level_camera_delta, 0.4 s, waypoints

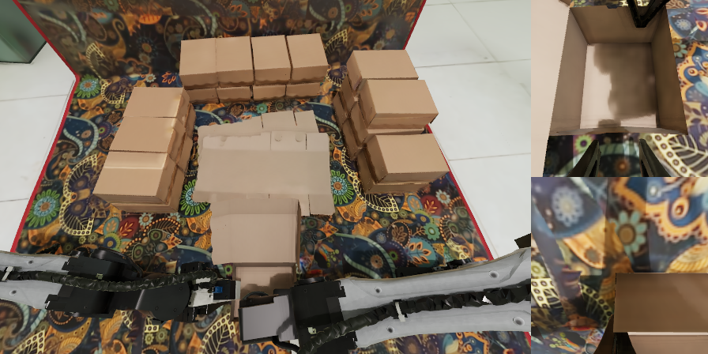R 62 566 -17, 1 100 0, -100 1 0, 2. L -92 556 13, 67 74 1, 1 1 -100, 37. Camera 617, -1 89 45, 100 1 0

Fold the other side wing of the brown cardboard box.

R500501500500500500498 L437493521515502504514
